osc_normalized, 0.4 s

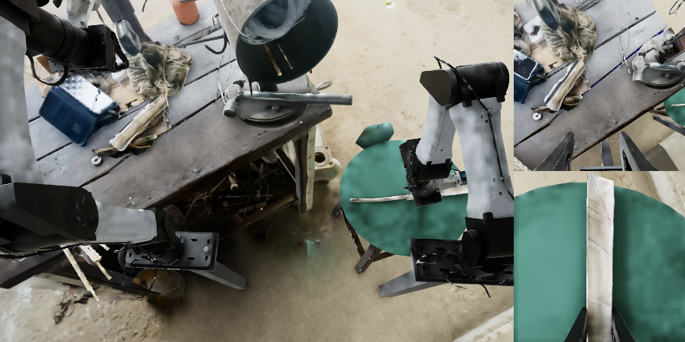R 241 -347 -257, 11 -40 -91, -99 -16 -5, 22. L 279 354 307, 46 -1 -89, -1 -100 1, 44. Camera -122 -3 708, 41 17 -90, 7 -99 -15

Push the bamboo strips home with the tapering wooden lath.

[0.000, 0.002, -0.005, -0.004, -0.010, 0.137, 0.59, 0.000, 0.000, 0.000, 0.000, 0.000, 0.000, 0.04]
